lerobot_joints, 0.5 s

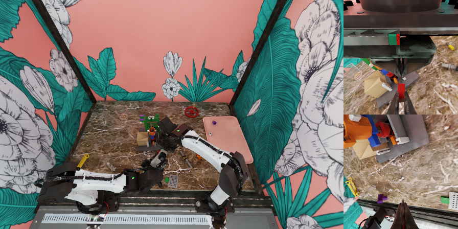R joints 46 93 80 -54 -10 69, 247 -13 166, 15 41 -90, -34 -83 -44, 2. L joints -79 82 39 7 -61 -5, 207 6 162, 93 -23 -29, -34 -83 -44, 9. Camera -122 -60 910, 63 -1 -78, 1 -100 2
{"right_j1.pos": 45.5, "right_j2.pos": 92.8, "right_j3.pos": 80.0, "right_j4.pos": -53.6, "right_j5.pos": -10.4, "right_j6.pos": 69.3, "right_grip.pos": 3, "left_j1.pos": -79.4, "left_j2.pos": 82.4, "left_j3.pos": 39.3, "left_j4.pos": 7.0, "left_j5.pos": -60.7, "left_j6.pos": -5.0, "left_grip.pos": 10}

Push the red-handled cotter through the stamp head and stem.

{"right_j1.pos": 45.5, "right_j2.pos": 92.8, "right_j3.pos": 80.0, "right_j4.pos": -53.6, "right_j5.pos": -10.4, "right_j6.pos": 69.3, "right_grip.pos": 18, "left_j1.pos": -79.5, "left_j2.pos": 82.5, "left_j3.pos": 39.7, "left_j4.pos": 6.0, "left_j5.pos": -61.2, "left_j6.pos": -5.7, "left_grip.pos": 0}
